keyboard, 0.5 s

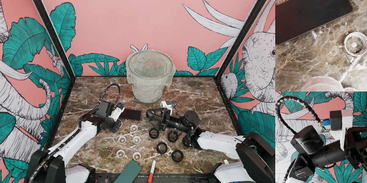R 57 641 382, -96 -7 28, -8 100 -3, 67. L -115 777 414, 29 86 42, 83 -1 -55, 34. Camera 890, 0 77 64, 100 0 0

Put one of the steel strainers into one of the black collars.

R> a1 s1 x1 L> d49 r69 s19 i17 e21 l24 x34
